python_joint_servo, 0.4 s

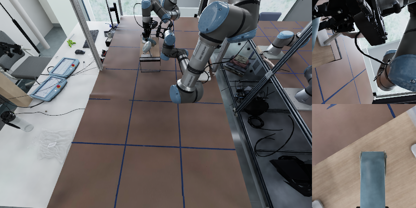R joints 46 -49 107 -114 119 -101, 504 -185 242, 1 -1 -100, 44 90 0, 36. L joints -25 -127 -102 -161 -109 -86, 316 -97 370, 3 -95 -30, -27 -30 91, 88. Camera 371 1116 1007, 2 -56 -83, -100 -4 0
right.servo_j([0.805, -0.855, 1.866, -1.990, 2.078, -1.758])
right.gripper.move(0.036)
left.servo_j([-0.433, -2.223, -1.788, -2.811, -1.901, -1.502])
left.gripper.move(0.088)

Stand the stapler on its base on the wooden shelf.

right.servo_j([0.779, -0.880, 1.810, -1.901, 2.064, -1.736])
right.gripper.move(0.000)
